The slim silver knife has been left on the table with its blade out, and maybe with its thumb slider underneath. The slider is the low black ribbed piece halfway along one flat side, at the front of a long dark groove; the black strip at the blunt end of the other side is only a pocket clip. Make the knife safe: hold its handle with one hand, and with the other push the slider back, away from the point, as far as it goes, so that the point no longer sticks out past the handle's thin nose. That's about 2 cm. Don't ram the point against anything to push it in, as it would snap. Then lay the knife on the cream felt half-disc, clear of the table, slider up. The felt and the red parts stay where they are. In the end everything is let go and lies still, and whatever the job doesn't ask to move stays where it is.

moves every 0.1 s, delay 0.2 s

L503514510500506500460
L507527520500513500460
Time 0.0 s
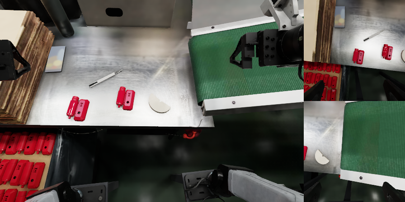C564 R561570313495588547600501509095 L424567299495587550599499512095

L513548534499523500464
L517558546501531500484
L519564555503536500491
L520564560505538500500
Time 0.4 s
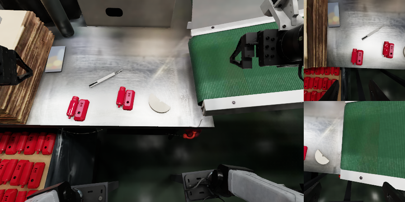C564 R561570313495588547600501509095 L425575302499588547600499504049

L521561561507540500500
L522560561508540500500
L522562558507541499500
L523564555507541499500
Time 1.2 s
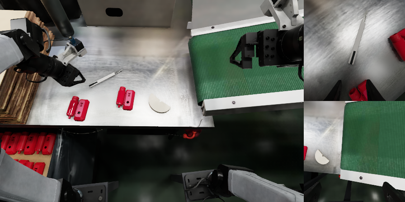C564 R561570313495588547600501509095 L436626333533590530576494436040

L513511511505516498500
L510502507504510498500
L508498503503506497500
L507497501501504497500
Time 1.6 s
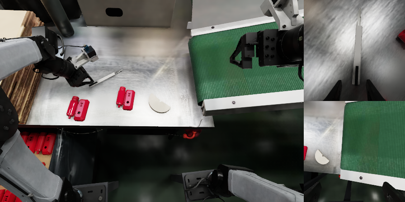C564 R561570313495588547600501509095 L439635339538589527562498421040

L507498500500504497500
L507498499500503497500
L506499499500502497500
L505501498499502497500
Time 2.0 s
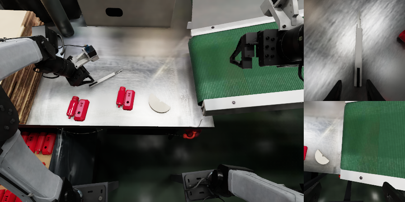C564 R561570313495588547600501509095 L440635340538588528560500420040

L503501498
L502502498
L500502498
L500501498
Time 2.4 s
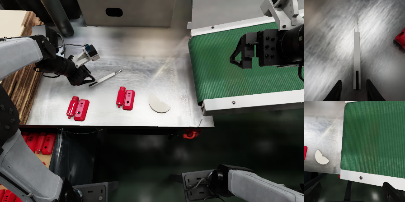C564 R561570313495588547600501509095 L441634340541587528558499418040

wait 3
L504508501
L508514502
L511518503
L509516501
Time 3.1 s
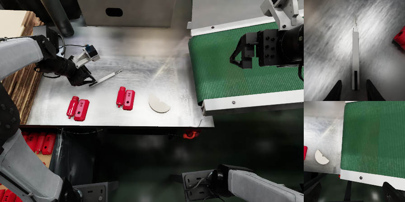C564 R561570313495588547600501509095 L442635340542587527557498418040

L506515501
L502514502500497501500
L502514502500497501500
L501513501499497501500
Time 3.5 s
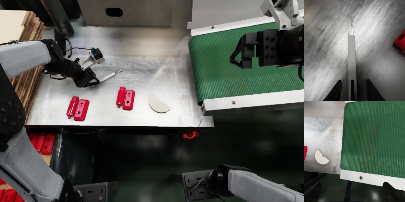C564 R561570313495588547600501509095 L445638340543587526556497417040

L501513500499497501500
L500513500499497501500
L500514500
L500514500
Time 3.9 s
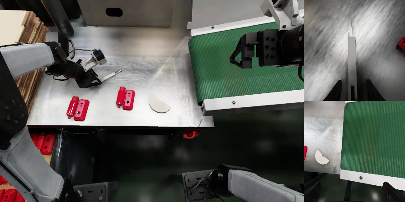C564 R561570313495588547600501509095 L446641341543586527556498417040

L499511499
L498508499
L498507499
L498507498
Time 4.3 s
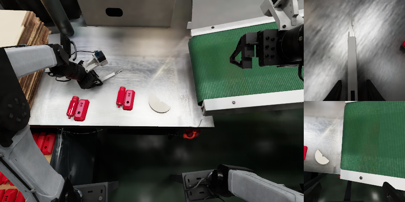C564 R561570313495588547600501509095 L447643342543586527556498417040

L498507498
L498506498
L498504499
L498503499
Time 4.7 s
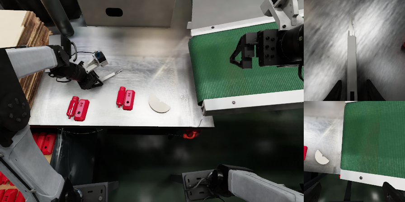C564 R561570313495588547600501509095 L447644341543586527557497418040

L499502498
L499502498
L499502497
L499502497
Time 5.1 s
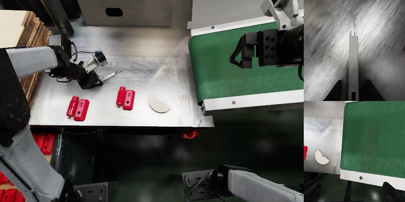C564 R561570313495588547600501509095 L447644342542586528558498418040

L499502497
L499502497
L499502497
L499502497
L499502497499500501460
L499502497499500501460
L500502496498500500482
L501502495498500500488
L501501495498500500488
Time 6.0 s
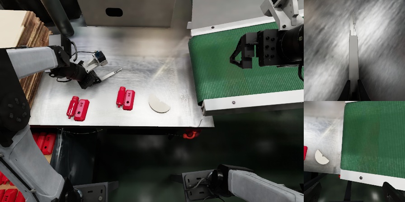C564 R561570313495588547600501509095 L446644343541586529558500419013

L501501495498500500488
R492504504500500507460 L502484495498500499490
R484508509500501514460 L503467495497500498490
R471515516499502524460 L512451493493494488490
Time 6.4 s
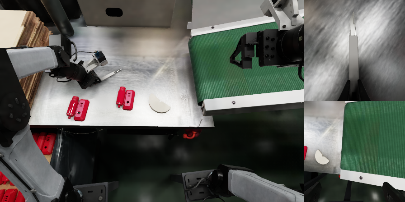C564 R561570313495588547600501509095 L446644343541586529558500419013

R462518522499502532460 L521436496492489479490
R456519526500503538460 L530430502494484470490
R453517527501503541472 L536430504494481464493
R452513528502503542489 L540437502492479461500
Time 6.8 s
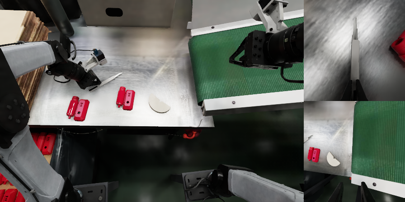C564 R554576316477586545597522507020 L449639338546586520563484424004

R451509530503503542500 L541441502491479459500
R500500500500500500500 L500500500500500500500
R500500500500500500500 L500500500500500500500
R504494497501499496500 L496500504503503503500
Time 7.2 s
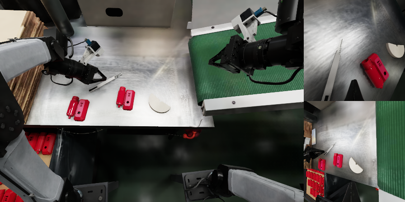C564 R543585322451575544584554501000 L458629335565573520569455443000

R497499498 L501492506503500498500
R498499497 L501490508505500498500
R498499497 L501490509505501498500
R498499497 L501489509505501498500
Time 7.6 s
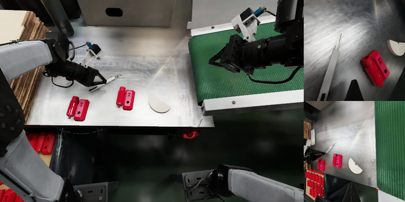C564 R543584322453576545585552501000 L457632333563576518569456443000

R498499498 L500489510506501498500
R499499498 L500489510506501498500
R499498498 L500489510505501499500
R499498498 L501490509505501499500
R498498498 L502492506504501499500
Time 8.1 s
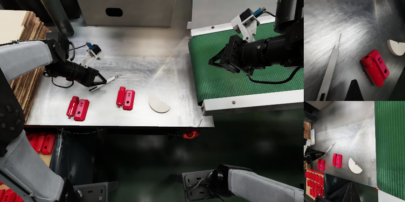C564 R543585322453576544585552501000 L457632333563576518569456443000

R499498498 L501496502
L501498501
hold
hold
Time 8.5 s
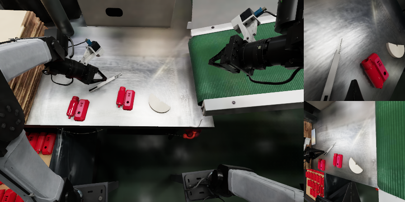C564 R543584322453576545585552502000 L457630335564574520569457442000

hold
L493502500505503506540
L486504501510507511540
L479507500513510517526
L476508499515511521500
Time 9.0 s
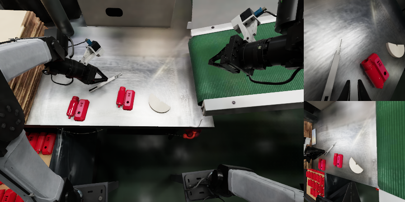C564 R543584322452576545585553502000 L457630335564574520568457441014

L472508499516511523500
L469508500517511523500
L473513503515509521500
L478518505512507518500
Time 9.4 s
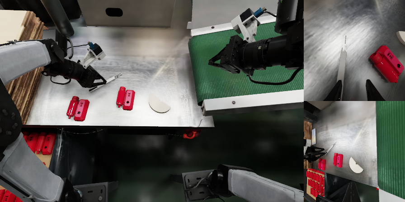C564 R543584322452576544585553502000 L453632336555580524564478427040

L484515505508505514500
L489514505506502510500
L494515504503501507500
L496518501500500505500
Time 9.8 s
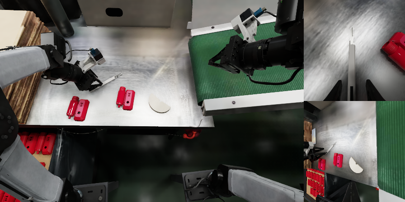C564 R543584321452576544585553502000 L449635337546583530560495420040

L497517500499499504500
L497520499498498504500
L498523497497498503500
L499525496496498503500
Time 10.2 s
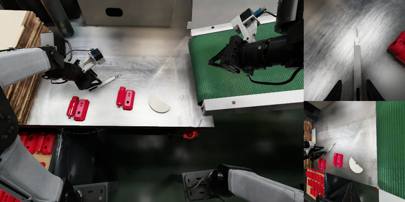C564 R543584321452576544585553502000 L448636339545583534559501419040

L499524496496498503500
L499520496496498503500
L498517496496498502500
L498516495496498502500
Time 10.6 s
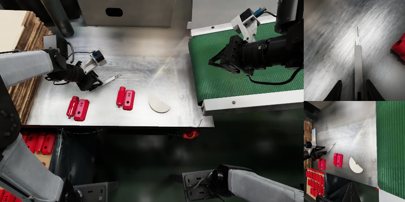C564 R543584321452576544585553502000 L448639339544583534559502419040

L497516494495498502500
L497516494495498502500
L497515494495498502500
L498513495496498502500
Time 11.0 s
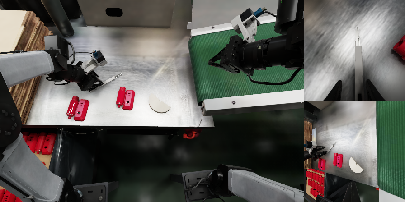C564 R543584321452576544585553502000 L448639340544583534559502419040

L498508496497498502500
L499504498
hold
hold
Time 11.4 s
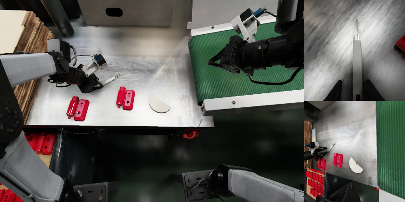C564 R543584321452576544585553502000 L448643338542585531560500420040

hold
L500501497499500500500
L499502494498500500500
L498502491497500501500
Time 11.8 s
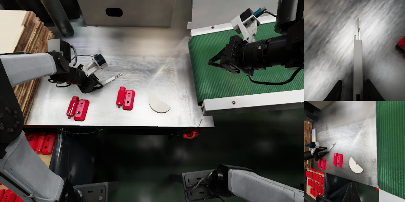C564 R543584321452576544585553502000 L447643338541585531560500420040

L498501492497500501500
L498503493
L498505495
L498505495
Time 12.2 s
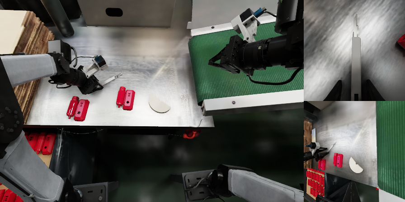C564 R543584321452576544585553502000 L447644337541586530561499420040

L498505494
L498505493
L498505493
L498505493
L498505493
L499505493497500500500
L499505493497500500500
L499505493
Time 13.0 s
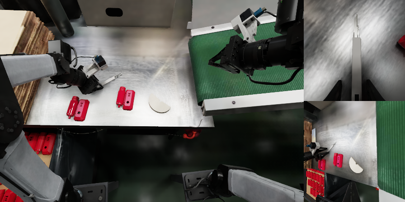C564 R543584321452576544585553502000 L447644337541586531560500420040

L499504494
L500504494
L500504494
L500504494
L500504494
L500504494
L500504494
L500504494
L500504494497500500460
L500504494497500500460
L501504493497500500482
L501504493497500500488
L501504493497500500488
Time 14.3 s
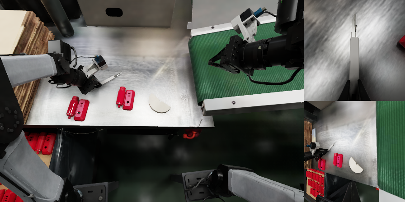C564 R543584321452576544585553502000 L447644338541586531560500420013

L500504493497500500488
L500504493497500500490
L500504493497500500490
L501504493497500500490
L501504493497500500490
L501504493497500500490
L500504493497500500490
L500504493497500500490
L500504493497500500490
L501504493497500500490
L501504493497500500490
L500504493497500500490
L500504493496500500490
L500504493496500500490
L500498498499500500490
L499492502502500500490
L499486503504500500490
L499480505506500501490
L499472507508500501490
L499463511510500501490
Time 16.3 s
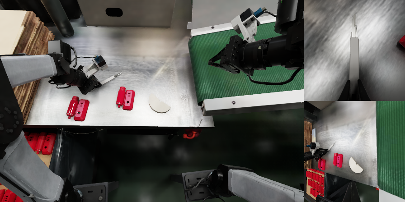C564 R543584321452576544585553502000 L447644337541586532560501420013

L498455515513500501490
L498448521517500502490
L498451523517500501490
L499459522515500501490
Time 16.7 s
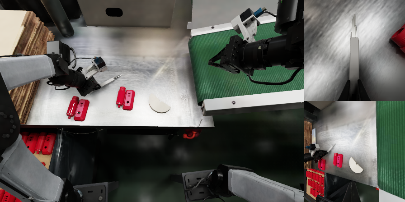C564 R543584321452576544585553502000 L447642334540587530561500421013

L499468520513500500490
L500471519512501500490
L499471519512501500490
L500471519512501500490
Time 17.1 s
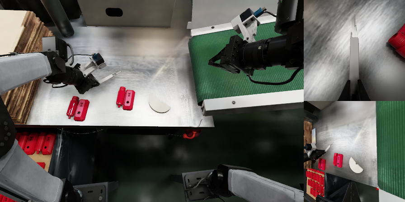C564 R543584321452576544585553502000 L447638335539586533561503421013

L500472519512500500490
L500476518511500500490
L500483514508501499490
L501491509504501499490
L502497504
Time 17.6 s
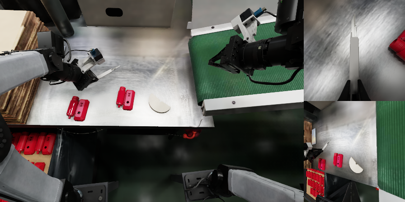C564 R543584321452576544585553502000 L446632338538583540561510421013

hold
L501503499
L501503499
L500503499
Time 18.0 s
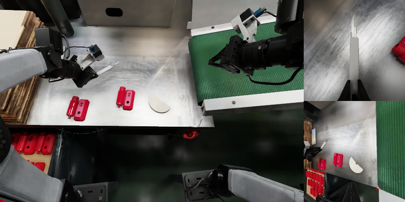C564 R543584321452576544585553502000 L447630340539582542560512421013

L500503499
L500503499
L500503499
L500503499
L500503499
L500503499
R494502504500500505500 L504501503500494495490
R489504507500501510500 L509499507500489491490
R481507512500502517500 L517495513501481482490
R474512515499502523500 L523493515501474476490
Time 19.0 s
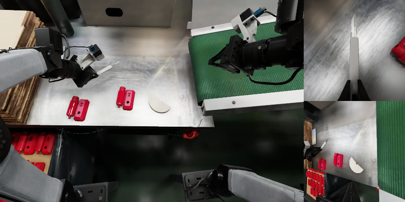C564 R543584322451575545584554502000 L447630341539581543562511422013

R469513518499502527500 L530487515500471468490
R467510521501502528500 L533478517501470464490
R466506522502502529500 L533466518501470460490
R467503523503502530500 L532459517502472458490
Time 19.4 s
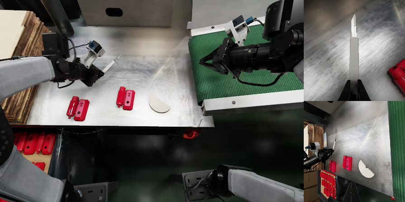C564 R538587325441567545575566499000 L452631343544575549576498436013

R467501524503502530500 L533454513501475456490
R468501524503502530500 L533452509499477454490
R468499524504502530500 L534451503497481453490
R469497523505502530500 L534449499496484452490
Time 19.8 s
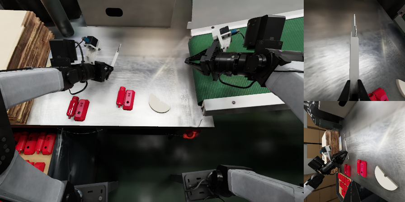C564 R527593330426548547552585496000 L463625347555557561584461462013

R469494523506502530500 L533447493494488452490
R469491523506502530500 L531445488493491452490
R462488522507503528500 L530444482491495452490
R456485520508503525500 L530443478490498452490
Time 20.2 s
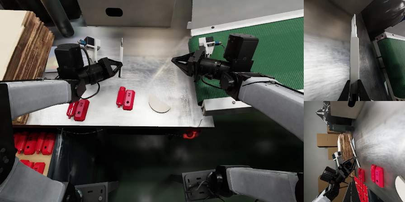C564 R518599336417527549527596492000 L474617345565538566563425481013

R455480516509503519500 L527446475490501456490
R460479513508504514500 L524449473490503460490
R473479511507505510500 L517455476493503468490
R480481512506506507500 L512460480495503475490
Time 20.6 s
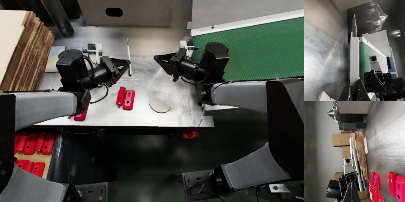C564 R503601341413510548507599493000 L483607339575517564526403496013

R491485511505506504500 L506469487499501483490
R497490509504505503500 L502476491501500490490
R501493507503504502500 L500483494503499494490
R501495505503503502500 L500486495504499497490
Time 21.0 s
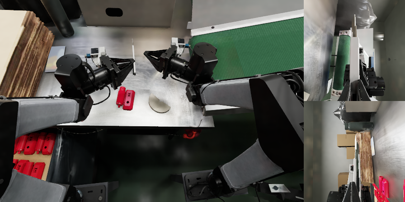C564 R496598342413503550502600496000 L487600334580506560503400505013

R500495505503502502500 L499487495504498498490
R500495504503502502500 L499489495504498498490
R500496504 L499490497504498499490
R500496502 L499492500503498499490
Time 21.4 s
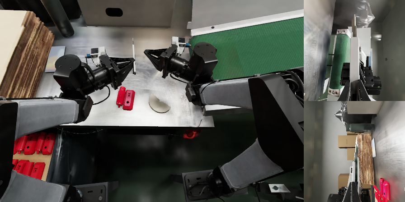C564 R496597343414502551501600497000 L488598333580503560500400505013

R500497501 L499497501
L498499501
hold
hold
